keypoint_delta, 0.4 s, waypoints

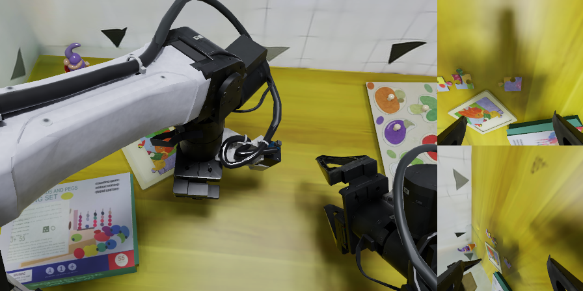R 161 485 157, -30 66 69, 25 75 -61, 88. L -38 500 196, -7 100 -2, -5 -2 -100, 91. Camera 579, -1 91 43, 100 1 0

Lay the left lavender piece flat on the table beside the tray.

R499478507498474508498494520 L498467507510504500513499509
